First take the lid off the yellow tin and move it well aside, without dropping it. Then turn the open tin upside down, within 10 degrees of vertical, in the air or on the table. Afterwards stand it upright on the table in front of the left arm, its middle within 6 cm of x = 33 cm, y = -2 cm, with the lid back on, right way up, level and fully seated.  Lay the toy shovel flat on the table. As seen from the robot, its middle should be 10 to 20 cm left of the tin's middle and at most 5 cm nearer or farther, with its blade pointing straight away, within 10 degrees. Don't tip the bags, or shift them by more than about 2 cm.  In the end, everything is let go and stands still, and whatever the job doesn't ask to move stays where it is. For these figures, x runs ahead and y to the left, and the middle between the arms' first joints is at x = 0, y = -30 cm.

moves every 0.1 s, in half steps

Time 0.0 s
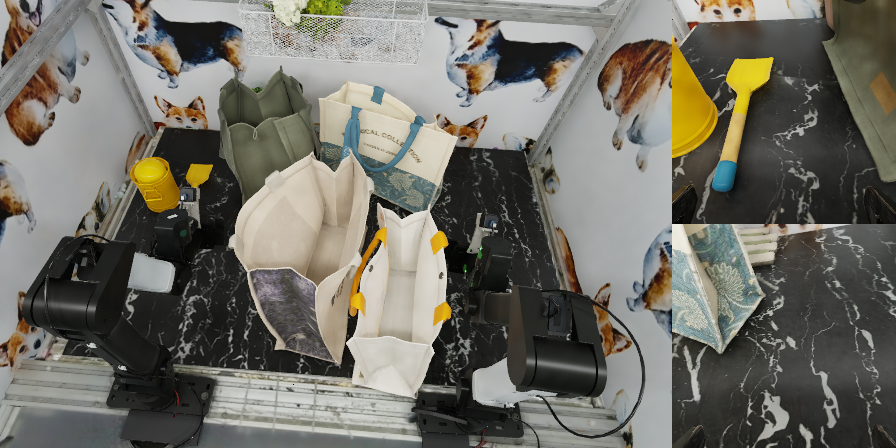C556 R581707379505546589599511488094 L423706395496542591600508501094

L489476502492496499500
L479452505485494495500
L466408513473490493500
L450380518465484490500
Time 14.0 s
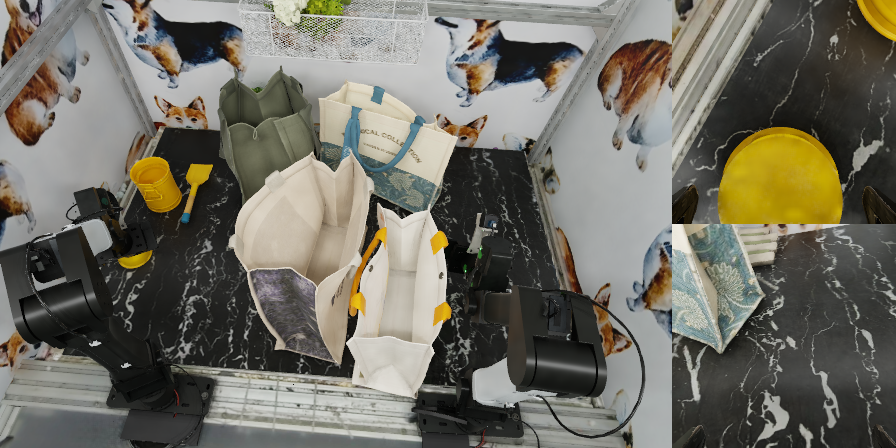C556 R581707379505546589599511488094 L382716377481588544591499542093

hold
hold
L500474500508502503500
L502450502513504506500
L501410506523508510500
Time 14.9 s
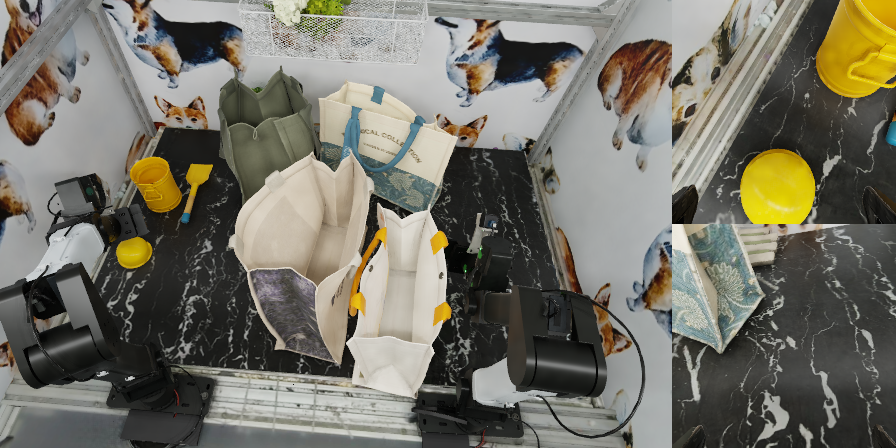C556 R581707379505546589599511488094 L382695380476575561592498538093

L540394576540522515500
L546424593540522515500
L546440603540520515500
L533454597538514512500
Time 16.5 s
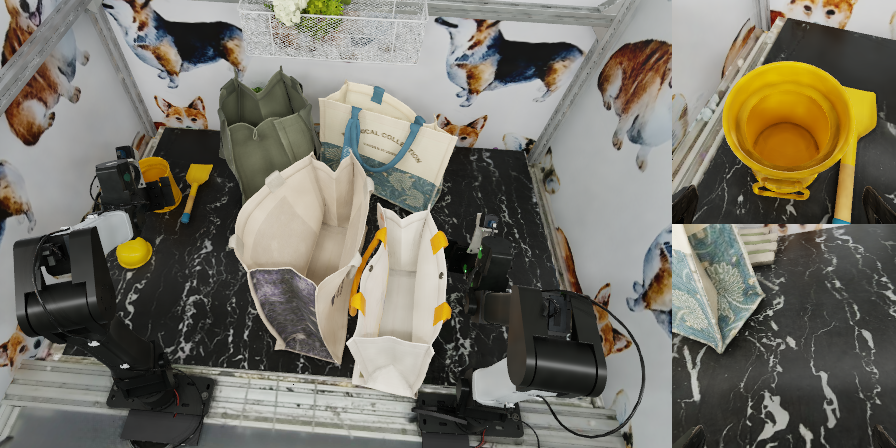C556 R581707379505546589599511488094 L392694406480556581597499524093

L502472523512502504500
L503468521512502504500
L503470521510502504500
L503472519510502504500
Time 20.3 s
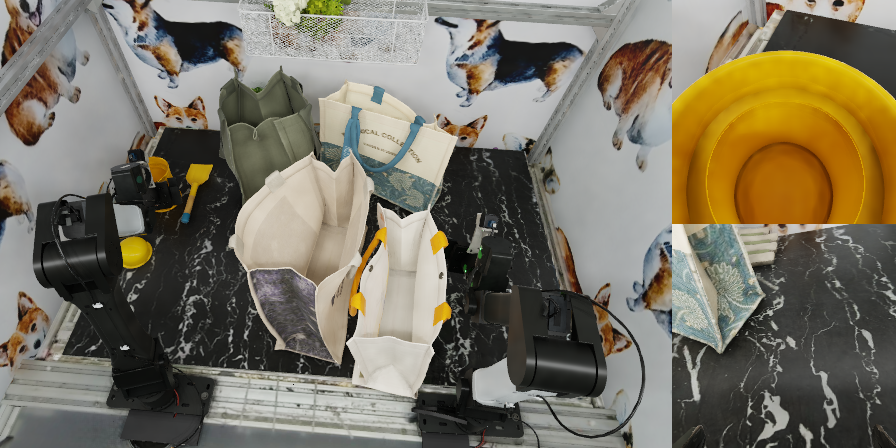C556 R581707379505546589599511488094 L390707417480554582597499524093

L500496526506502501500
L500498524
L501494520
L501488516
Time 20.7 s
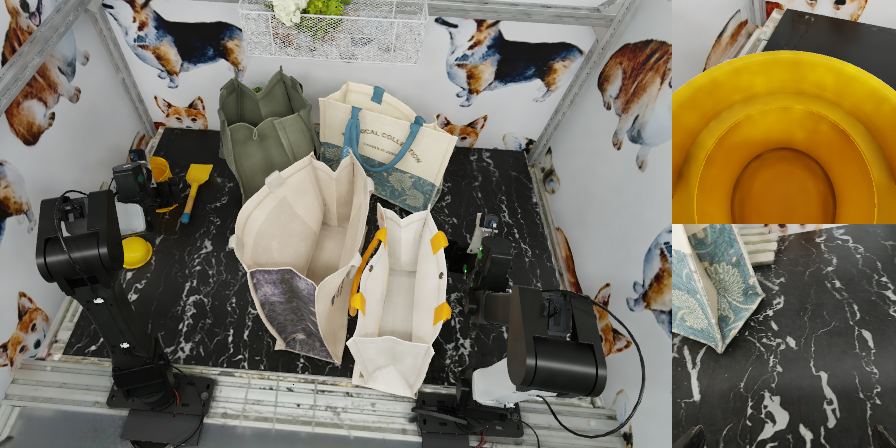C556 R581707379505546589599511488094 L389708419480554582597499524093

L502486514506502501500
L502486514
L504488515
L502488512
L502488512
L502488512
L502488512
L502488512
L502488512
L504490513
L502488512
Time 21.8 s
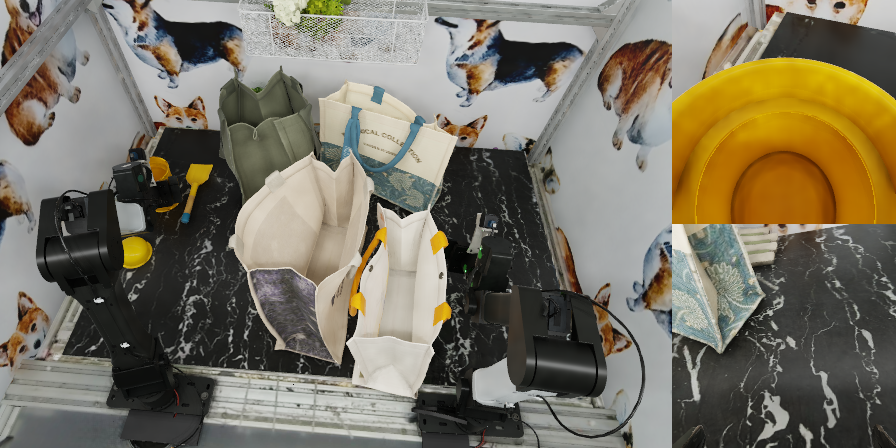C556 R581707379505546589599511488094 L389708420480553583597499524093

L502490511
L503492509
L503492509
L503494509
L503494509
L505494509
L505494507
L505492509
L503494507
L503494507
L503492507
L503494507
L505494507502502500494
L505494507502502500494
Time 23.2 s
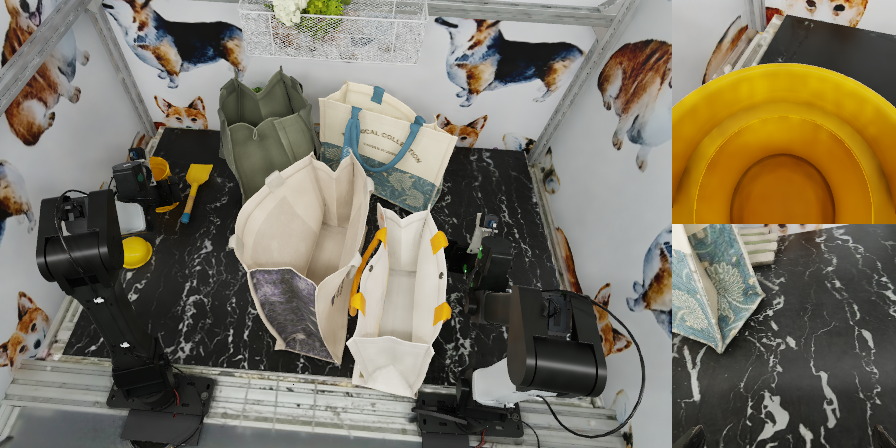C556 R581707379505546589599511488094 L389707420480552583597499524090

L503494507502502500488
L503494507502500500488
L503494507502502500494
L503494507502502500494
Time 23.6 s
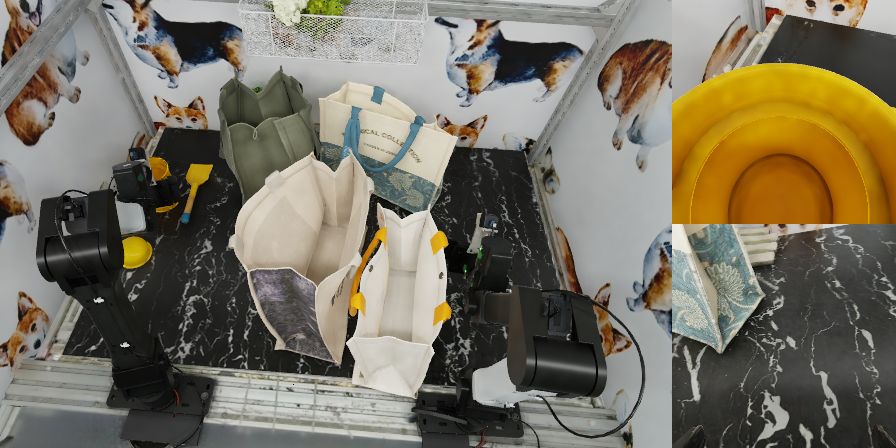C556 R581707379505546589599511488094 L389707420480552583597499524088

L503464507505502497494
L503434505507502493504
L506404501517502481500
L508376499529502470500
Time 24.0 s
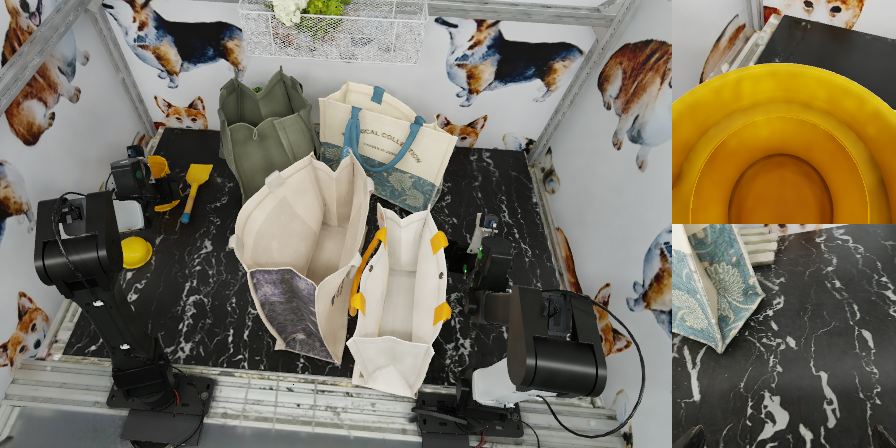C556 R581707379505546589599511488094 L390703419483553583597494524088

L509362497541502462500
L505366493544500456500
L510380486542502454500
L515386480542504452500
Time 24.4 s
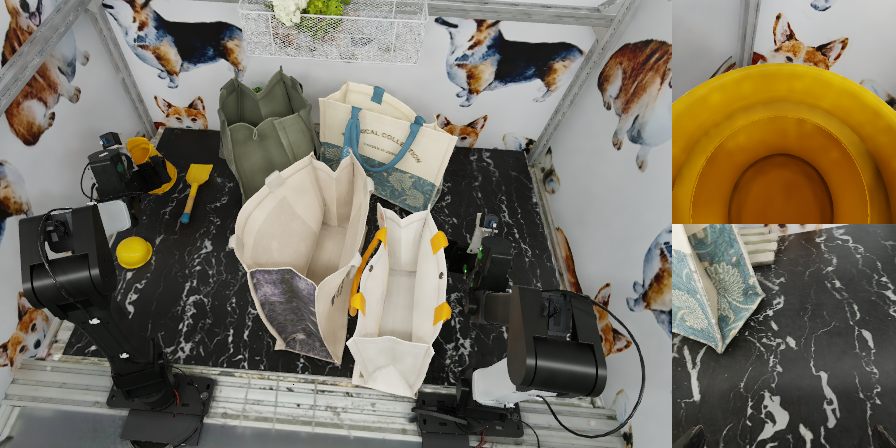C556 R581707379505546589599511488094 L390688418490541591593471523088

L518386479542506452500
L518380477544504455500
L518378475546504455500
L521378471548504455500
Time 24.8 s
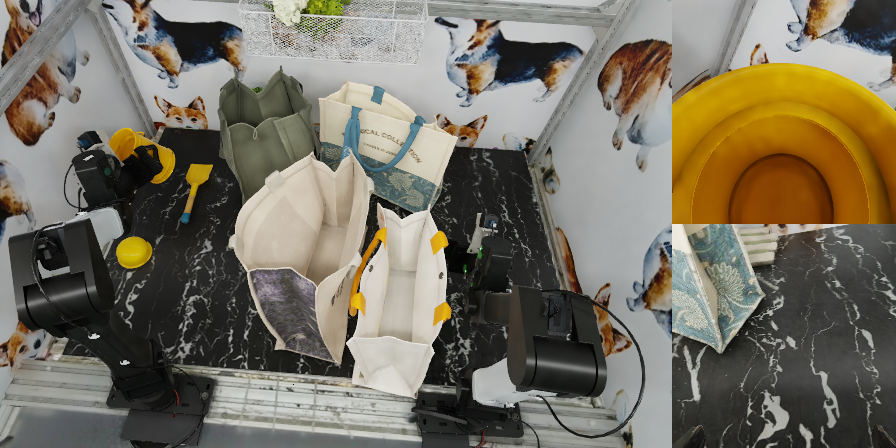C556 R581707379505546589599511488094 L392676415497527596583447518088

L518380466548504455500
L518380464548504455500
L517378460548504455500
L517378458550504455500
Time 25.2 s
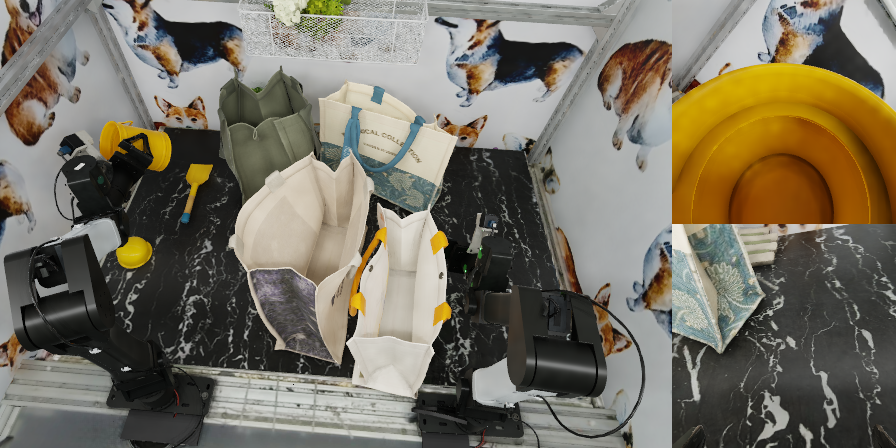C556 R581707379505546589599511488094 L394664411500510599567426508088

L518380454550504455500
L516384452550504457500
L516384450550502457500
L517384448550502457500
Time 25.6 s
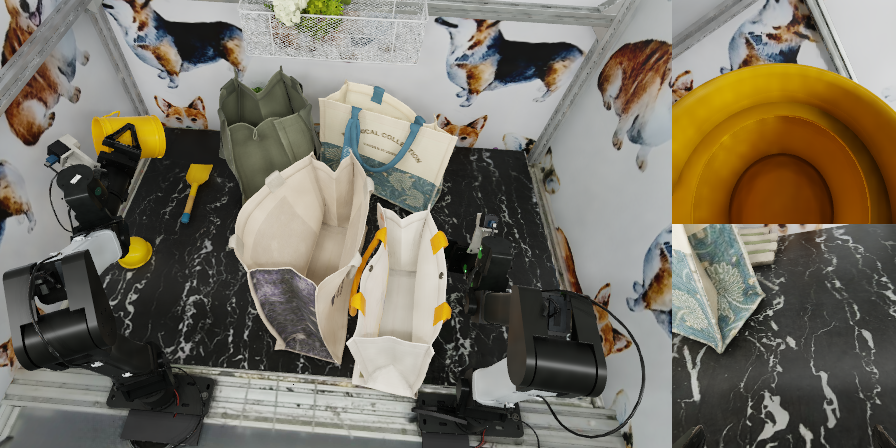C556 R581707379505546589599511488094 L395652405500492600549413493088

L517386444550502455500
L515390444548500455500
L518394442548500455500
L516396442548500455500
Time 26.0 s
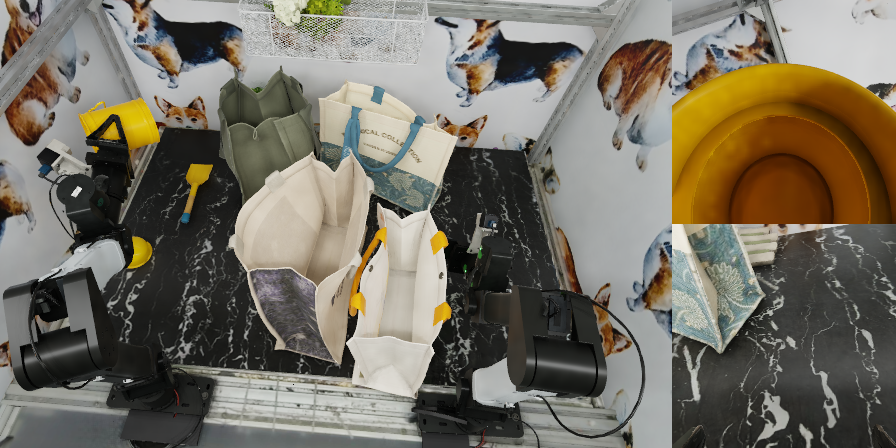C556 R581707379505546589599511488094 L398641399496475597528407477088

L512400439546498455500
L510404439546498455500
L508408437546498453500
L506414438544496453500
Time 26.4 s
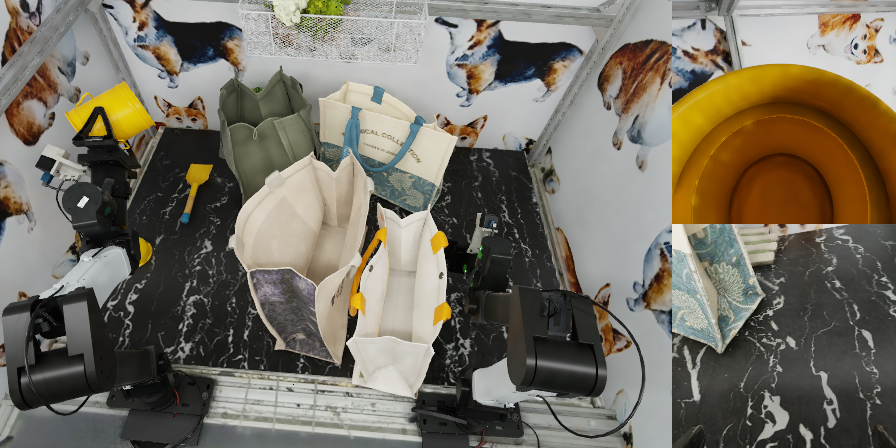C556 R581707379505546589599511488094 L400630393488459591507409460088

L504418438544496453500
L502420438542496452500
L500422439542496452500
L500424439542496452500
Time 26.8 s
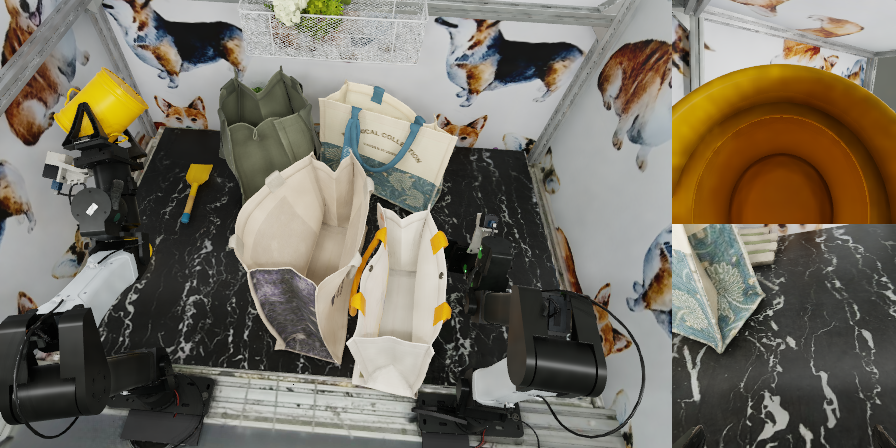C556 R581707379505546589599511488094 L402621387476449583487417446088

L497424443543496450500
L497418443545496451500
L494412440547496451500
L494410438547496451500
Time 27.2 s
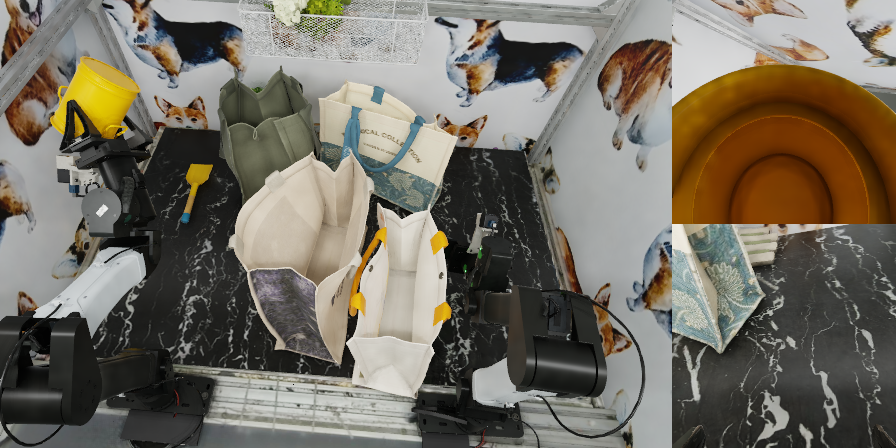C556 R581707379505546589599511488094 L404613383462444574470432433088

L492414440547496451500
L491418444545496451500
L490426450543496450500
L490436460541496450500
